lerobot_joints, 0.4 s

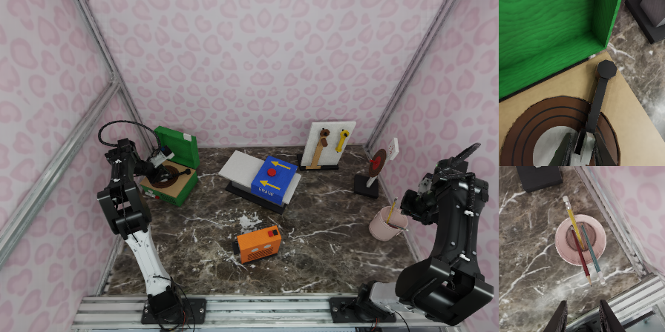R joints -33 79 84 -80 0 1, 232 -448 227, 22 -14 -97, -54 -84 0, 31. L joints 24 131 118 -66 37 70, 487 407 108, 37 -50 -78, -77 -63 3, 21. Camera -111 64 887, 64 -1 -77, -1 -100 0
{"right_j1.pos": -33.0, "right_j2.pos": 78.6, "right_j3.pos": 84.3, "right_j4.pos": -79.9, "right_j5.pos": 0.1, "right_j6.pos": 0.7, "right_grip.pos": 33, "left_j1.pos": 23.6, "left_j2.pos": 131.1, "left_j3.pos": 117.7, "left_j4.pos": -65.6, "left_j5.pos": 37.2, "left_j6.pos": 70.2, "left_grip.pos": 23}

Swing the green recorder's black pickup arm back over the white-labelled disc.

{"right_j1.pos": -33.0, "right_j2.pos": 78.6, "right_j3.pos": 84.3, "right_j4.pos": -79.9, "right_j5.pos": 0.1, "right_j6.pos": 0.7, "right_grip.pos": 32, "left_j1.pos": 25.9, "left_j2.pos": 122.9, "left_j3.pos": 113.8, "left_j4.pos": -65.8, "left_j5.pos": 37.5, "left_j6.pos": 67.2, "left_grip.pos": 23}
